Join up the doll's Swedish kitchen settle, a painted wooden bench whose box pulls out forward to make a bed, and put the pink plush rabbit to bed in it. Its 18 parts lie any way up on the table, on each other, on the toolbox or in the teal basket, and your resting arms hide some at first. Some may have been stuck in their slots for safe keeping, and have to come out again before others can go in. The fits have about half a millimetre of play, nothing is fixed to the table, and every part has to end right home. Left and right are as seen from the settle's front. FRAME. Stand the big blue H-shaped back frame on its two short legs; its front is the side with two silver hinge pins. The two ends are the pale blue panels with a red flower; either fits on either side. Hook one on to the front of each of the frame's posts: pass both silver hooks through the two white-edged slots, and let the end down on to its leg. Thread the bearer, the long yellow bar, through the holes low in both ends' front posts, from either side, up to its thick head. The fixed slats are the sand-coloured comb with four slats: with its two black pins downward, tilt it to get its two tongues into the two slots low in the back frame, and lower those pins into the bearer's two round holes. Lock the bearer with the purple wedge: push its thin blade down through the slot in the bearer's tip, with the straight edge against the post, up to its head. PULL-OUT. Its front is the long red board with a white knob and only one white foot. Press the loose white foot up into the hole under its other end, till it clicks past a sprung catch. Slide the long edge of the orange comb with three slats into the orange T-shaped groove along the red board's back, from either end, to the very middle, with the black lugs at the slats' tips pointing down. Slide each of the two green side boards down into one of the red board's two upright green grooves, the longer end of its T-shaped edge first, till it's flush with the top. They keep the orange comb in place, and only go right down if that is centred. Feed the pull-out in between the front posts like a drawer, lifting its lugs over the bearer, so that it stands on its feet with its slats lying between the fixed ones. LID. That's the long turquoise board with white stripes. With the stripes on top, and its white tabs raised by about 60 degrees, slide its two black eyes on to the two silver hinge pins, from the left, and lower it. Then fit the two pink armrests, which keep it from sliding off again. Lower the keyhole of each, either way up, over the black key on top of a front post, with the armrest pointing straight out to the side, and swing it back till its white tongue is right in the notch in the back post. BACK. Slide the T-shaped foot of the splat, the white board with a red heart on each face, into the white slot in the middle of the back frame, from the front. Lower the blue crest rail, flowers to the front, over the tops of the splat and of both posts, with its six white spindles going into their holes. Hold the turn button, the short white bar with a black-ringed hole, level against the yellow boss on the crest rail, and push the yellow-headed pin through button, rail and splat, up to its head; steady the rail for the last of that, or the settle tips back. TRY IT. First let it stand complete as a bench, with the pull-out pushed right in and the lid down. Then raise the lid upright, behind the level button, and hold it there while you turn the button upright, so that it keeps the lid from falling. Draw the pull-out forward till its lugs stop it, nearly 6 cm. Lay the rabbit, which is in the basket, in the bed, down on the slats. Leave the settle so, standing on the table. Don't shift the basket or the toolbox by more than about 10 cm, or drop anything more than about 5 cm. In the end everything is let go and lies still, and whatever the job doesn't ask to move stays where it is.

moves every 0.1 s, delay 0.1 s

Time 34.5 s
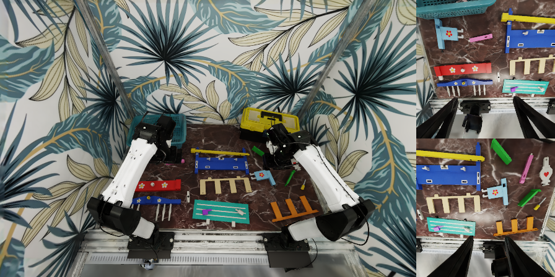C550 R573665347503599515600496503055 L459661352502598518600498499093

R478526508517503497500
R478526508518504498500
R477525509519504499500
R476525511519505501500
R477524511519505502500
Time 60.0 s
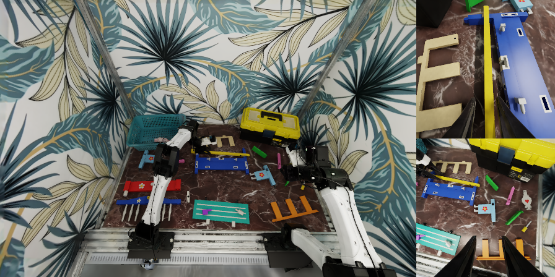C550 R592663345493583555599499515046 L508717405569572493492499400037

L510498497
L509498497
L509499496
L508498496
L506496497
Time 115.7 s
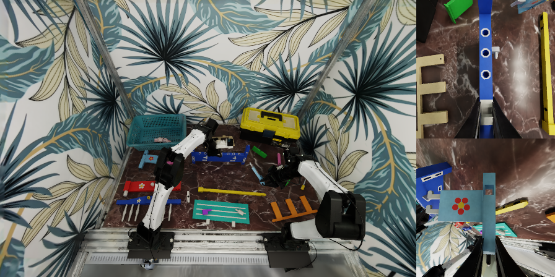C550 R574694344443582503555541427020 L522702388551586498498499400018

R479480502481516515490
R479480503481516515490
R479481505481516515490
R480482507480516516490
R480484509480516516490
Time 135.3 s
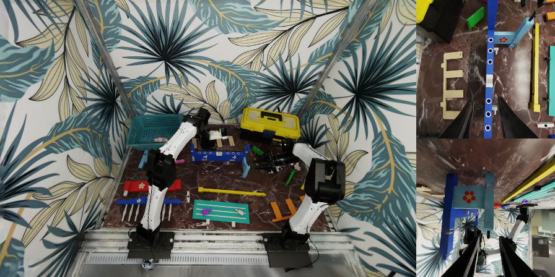C550 R568689365412548503498502400036 L512682391553585507505505400042

R502505500 L477461508506493499500
R502503500 L476462509506492499500
R502501501 L475464509506491499500
R502501501 L471466508506490499500
R502501501 L468467509506489500500
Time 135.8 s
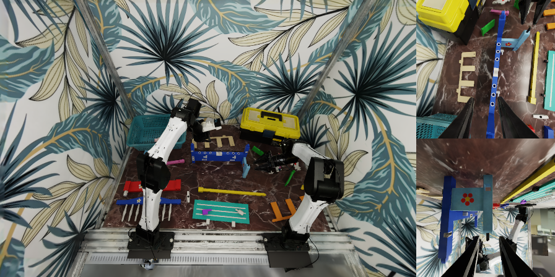C550 R568690365412548502499500400036 L504667393555581518514512402042

L467468509506488500500
L464470510506487500500
L461474510506486500500
L460476511506485501500
L457483510505484501500
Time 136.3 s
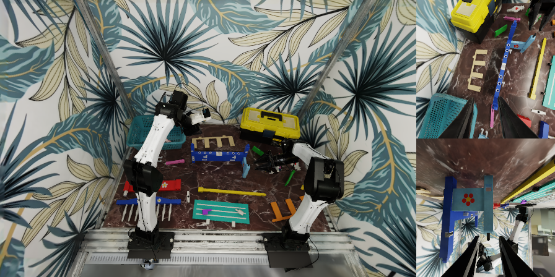C550 R569690365412548502498500400036 L491653395555577532529519406042

L455490510504483501500
L454495511503483501500
L453498514504482502500
L452501514504482502500
L453504512503482502500
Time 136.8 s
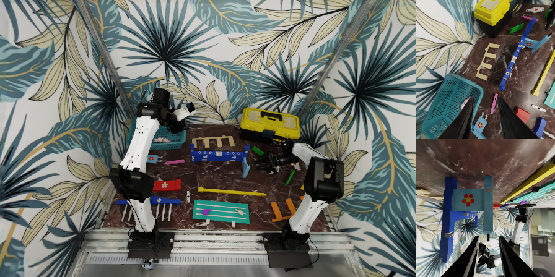C550 R569690365412548502498500400036 L474648396548575545547521414042

L452506512503482501500
L452508511504482501500
L452509510504482501500
L452510508504482502500
L452509507504481502500
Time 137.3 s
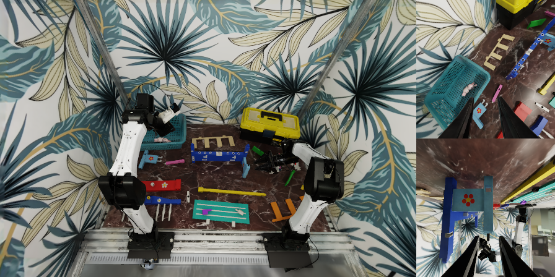C550 R569690365412548502498500400036 L457651395539575553565519426042

L453510506504482502500
L453513504503482502500
L453515503503482502500
L454517502503482502500
L455520501502482502500
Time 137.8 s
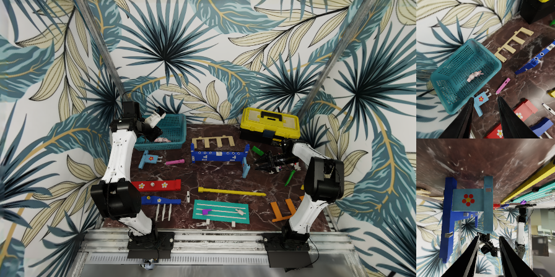C550 R569690365412548502498500400036 L440656393527575560579518441042

L456523500502483502500
L458524500501483502500
L460528499501484502500
L462529499500485502500
L463530498500485502500
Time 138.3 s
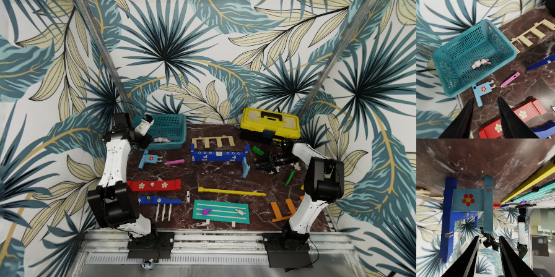C550 R569690365412548502498500400036 L427667388517577562589514457042

L465532498499486502500
L467534496499487502500
L468534496499487502500
L469535495499488502500
L470535496498488502500
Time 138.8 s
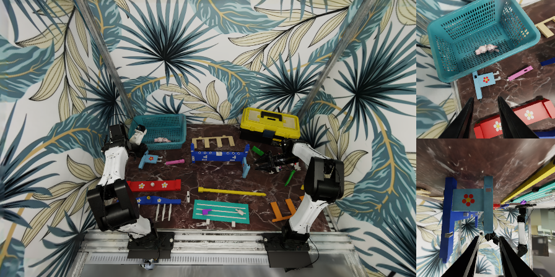C550 R569690365412548502498500400036 L417681384511580559595509470042

L472536495498489502500
L474539495497489501500
L475544493496490501500
L476545494495490501500
L480537497495492501500
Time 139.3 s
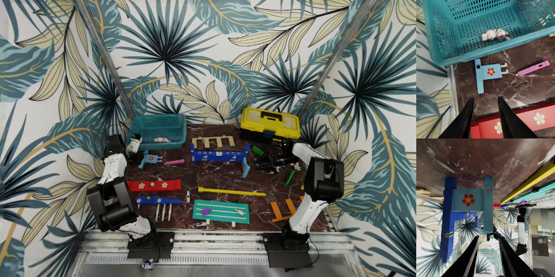C550 R569690365412548502498500400036 L411694379506582557598506481042

L483532498496493501500
L484529498497494502500
L485530496496494502500
L486529496496495502500
L486526497496495502500
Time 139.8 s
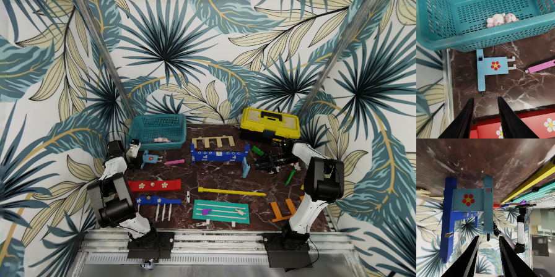C550 R569690365412548502498500400036 L408702377505584554599503486042

L487523497496496502500
L488523497496496502500
L489523496496496501500
L489523496496496501500
L489522496496496501500
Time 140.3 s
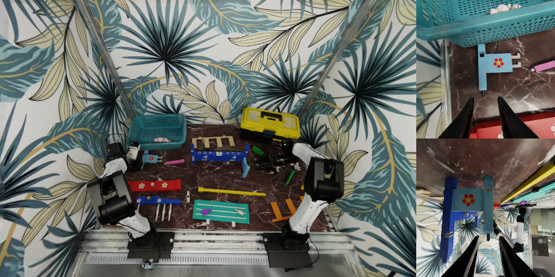C550 R569690365412548502498500400036 L407706376504585553599502489042

L490519497496497502500
L492517498497497502500
L492516498497497502500
L492516498497497502500
L492515498497498502500
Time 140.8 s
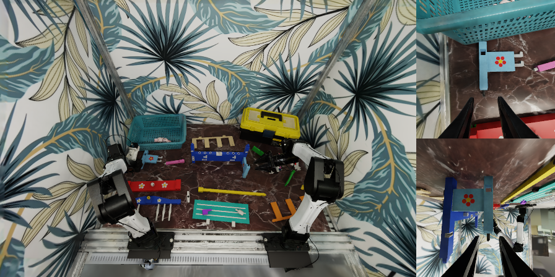C550 R569690365412548502498500400036 L406708375504585553599502490042

L492515498496498502500
L494513497497498502500
L495507498
L497502500
L498500501
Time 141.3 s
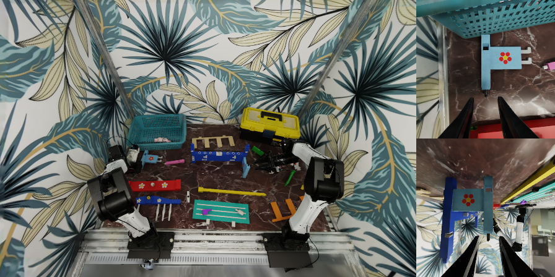C550 R569690365412548502498500400036 L404711374501587550600503492042

hold
hold
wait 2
L502508505500501499500
L503515509
L504518512500502498500
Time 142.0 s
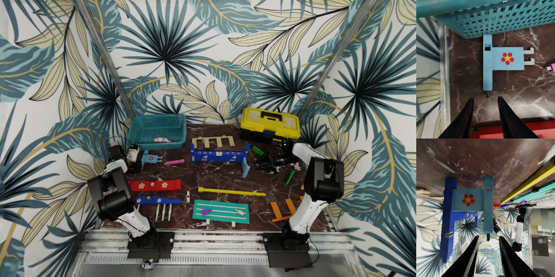C550 R569690365412548502498500400036 L404713375501587550600504492042

L504511510
L504506511
L504504512503501500500
L505505512503501500500
L505506511
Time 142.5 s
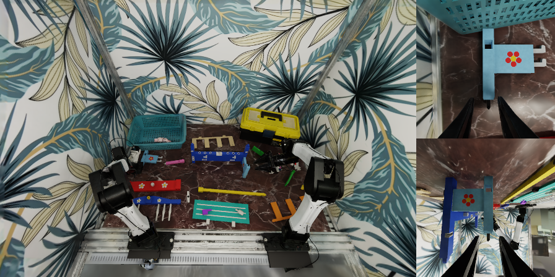C550 R569690365412548502498500400036 L404719377502587549600503492042

L504505510
L504504507
L504504507
L504505507
L504504506
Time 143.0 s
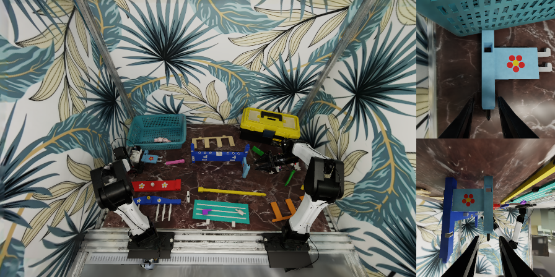C550 R569690365412548502498500400036 L404721379502586550600503492042

L504502504
L503499504
L503499503
L503499503
L503499502
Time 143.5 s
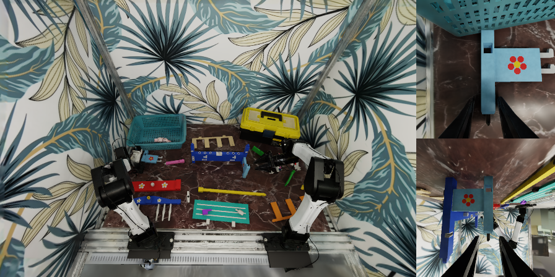C550 R569690365412548502498500400036 L404722380502586550600503492042

L503499502
L502499502
hold
hold
hold
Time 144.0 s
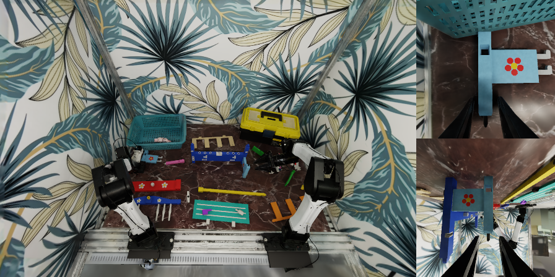C550 R569690365412548502498500400036 L405722381502586550600503491042

hold
L499499500500500500460
L499499500500500500460
L499499500500500500482
L500499500500500500482
L500499500500500500482
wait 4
R497487501507496498500 L500490500
R494474502514493497500 L500482500
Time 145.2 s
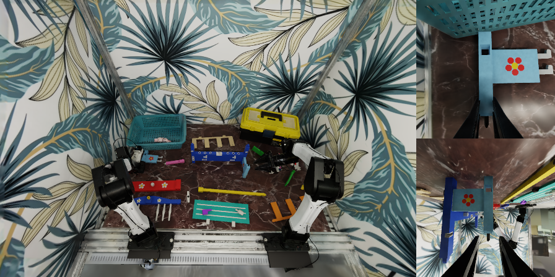C550 R569690365412548502498500400036 L405722381502586550600503491020

R493463503521490496500 L500474500
R492457501525488495500 L499466501
R491455499526486494500 L508464497500498496490
R491456498526486494500 L517467491498497492490
R491460497526486493500 L526472486495495487490
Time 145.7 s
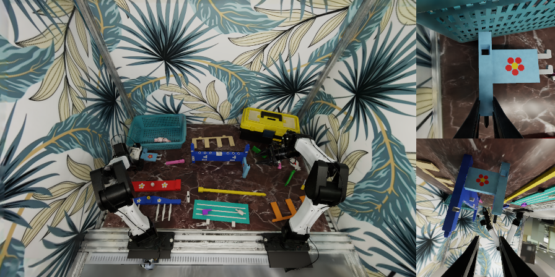C550 R568678369415552504509522403036 L406715380503587548600501492020

R491462496526486493500 L532474484494494484490
R491463496526485493500 L537473482493492481490
R491464498527485493500 L539471481492491480490
R492466498527484493500 L542470480491490478490
R491468498527484493500 L543470480491488477490
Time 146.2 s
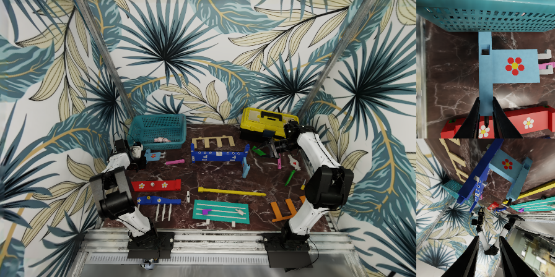C550 R565666370418557506526546415036 L416707374514591540599484502020

R491469498527484493500 L544472479490487476490
R491471498527484493500 L544473479489486476490
R491473498527483493500 L543473481488486476490
R490474499527483493500 L542474482488485477490
R490476501527482493500 L541475483488485477490
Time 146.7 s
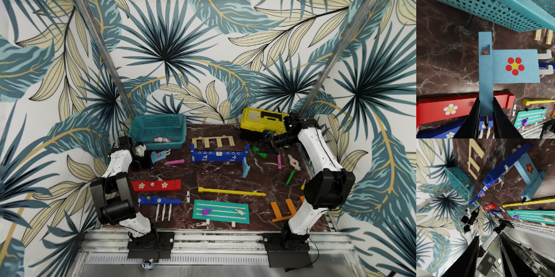C550 R562656371421561508543564437036 L430699368530590531590463521020

R490479502527482493500 L540476484487484478490
R490484503526482492500 L539477486487484478490
R490489505525482492500 L539478487487484479490
R489493506524481492500 L538479487486484479490
R489494508524481492500 L537478487485484479490
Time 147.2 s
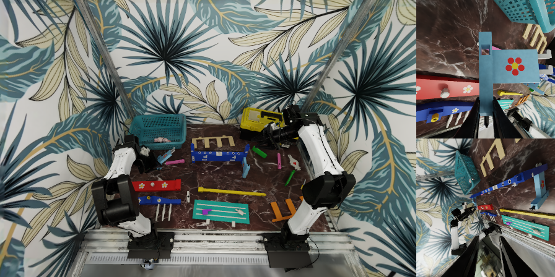C550 R558649372424565510559574467036 L443694363545587522574450545020

R489494508524481492500 L536478488485484480490
R488494508525481492500 L535478488484484480490
R488494508525480492500 L535479487483484481490
R488495509524480493500 L534478487483484481490
R488495510524480493500 L533478487482484482490
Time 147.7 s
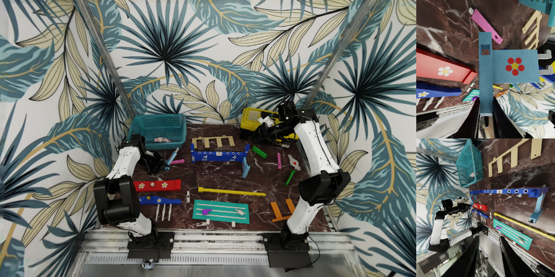C550 R554646374428569510569572499036 L454690360557580515554449567020

R488496509524480493500 L533478487481485482490
R487496508524480492500 L532480487480485482490
R487495508525479492500 L532481487480485483490
R486496509524479493500 L531484488479485483490
R486497509524479493500 L531487489478486483490
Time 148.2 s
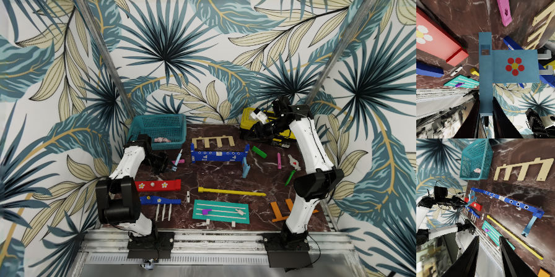C550 R550645376432572511571563532036 L464686357568573509533459585020

R486499510523479493500 L531492490477486483490
R486500509523479492500 L532497492477486483490
R485502510523479492500 L532507496476486482490
R484505510523479492500 L532513500475486482490
R483508511522478492500 L532521506476487482490
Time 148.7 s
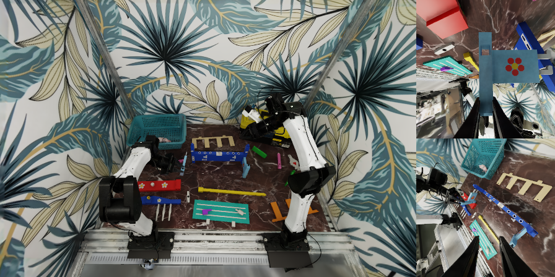C550 R545645379435575512565546561036 L475685356577564504513478597020

R483510513522478493500 L533525510478488482490
R487506512518484495500 L524516508485492486490
R487510512518483495500 L515505505491495489490
R484514514519481495500 L507495502496497492490
R480525516519478493500 L505494497497498493490
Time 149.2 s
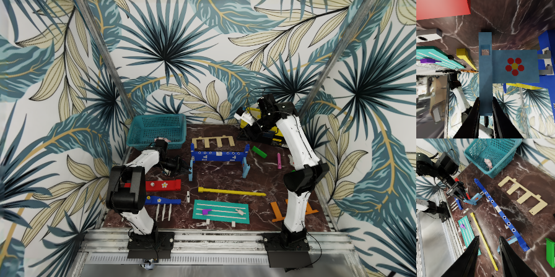C550 R541649381439578511552529580036 L483694360583555502501496600020

R477536517518477492500 L505495495497499494490
R478543517516477492500 L504496494497500495490
R480544517516478493500 L503496495497500496490
R483536516515481494500 L502497496498500497490
R483536514513482495500 L501498496
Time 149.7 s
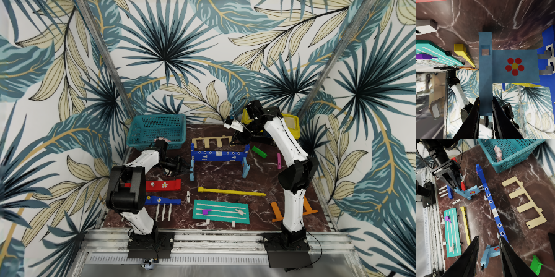C550 R535663384444583506531514594036 L484693360586551502499497600020

R483537514512483496500 L500500496
R483540512510484496500 L500500498
R486532510508487497500
R487527509508489497500
R489523507507490498500
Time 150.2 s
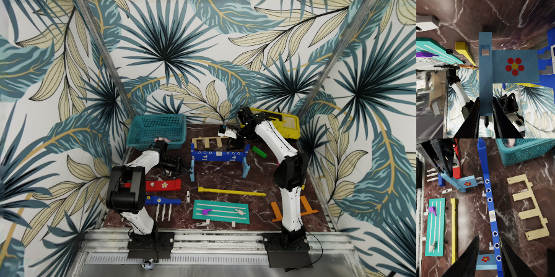C550 R531677387449586503515506599036 L484693359587550501499499600020

R489522505506491498500
R490522505505492498500
R490521504504493499500
R491517503504494499500
R491515503503495499500
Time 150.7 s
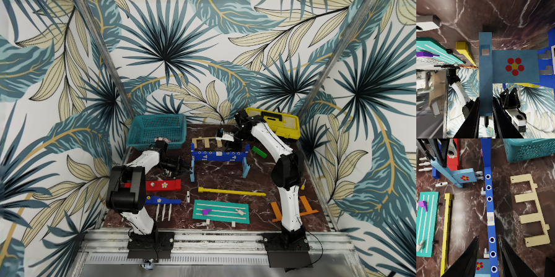C550 R529683388451587502508502600036 L484693359587550501499499600020

R491514503503495499500
R491515502503495499500
R492514502503495500500
R492510502503496500500
R493508501503496500500
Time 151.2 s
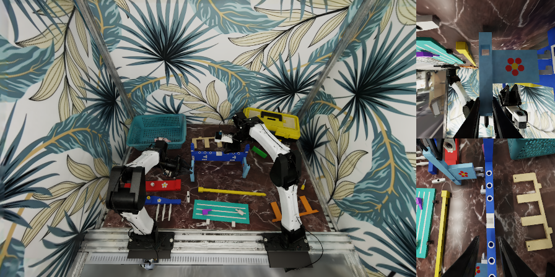C550 R529687389452587501504501600036 L484693359587550501499499600020

R493507501502497500500
R493506501502497500500
R493506500
R493505500
R494504500
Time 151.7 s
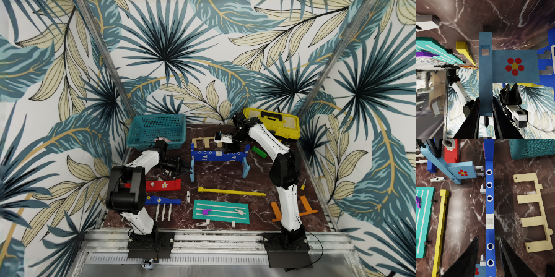C550 R528688389452588501503500600036 L484693359587550501499499600020

R497503501
R500503501
R501502501
hold
hold
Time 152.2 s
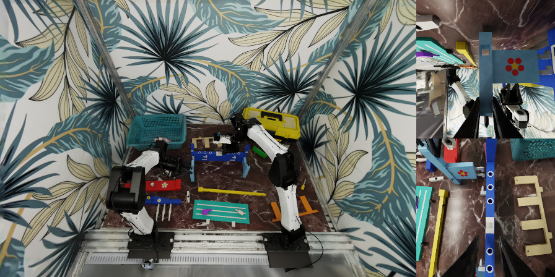C550 R527689389451587502501499600036 L484693359587550501499499600020

hold
R496508500
R491514501500502500500
R488518501
R489513501
R490509503
R492507503
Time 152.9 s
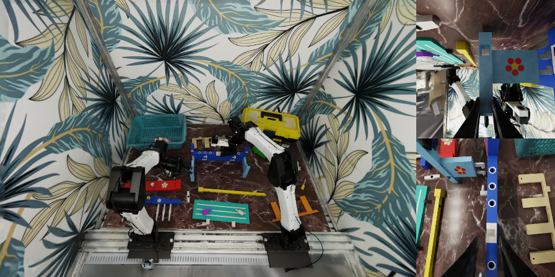C550 R524694388452588501500499600036 L484693359587550501499499600020

R492507503
R492508501
R492508501
R494506501
R494506501
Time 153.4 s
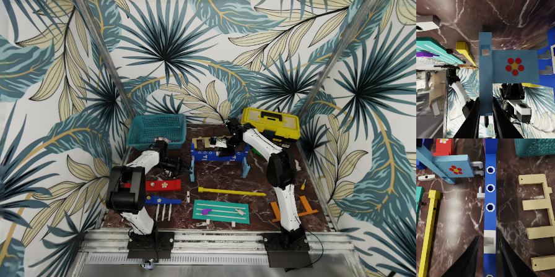C550 R522697389452588502501498600036 L484693359586550501499499600020

R494506501
R495504500
R496503499
R497501499
R498500499
